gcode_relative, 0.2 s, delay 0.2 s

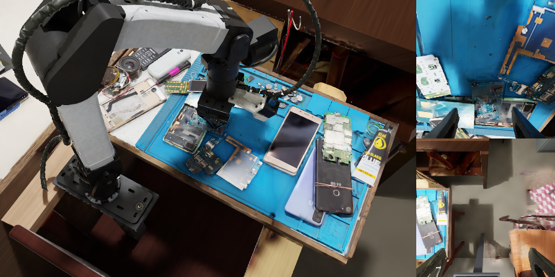R 271 -352 308, 49 0 -87, 0 -100 0, 93. L 248 173 54, -1 1 -100, -99 -15 0, 64. Camera -122 -2 709, 41 23 -88, 48 -88 0

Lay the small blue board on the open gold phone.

T2 G91 G1 X0.0 Y0.0 Z0.0 A0.0 B0.0 C0.0 S64.5
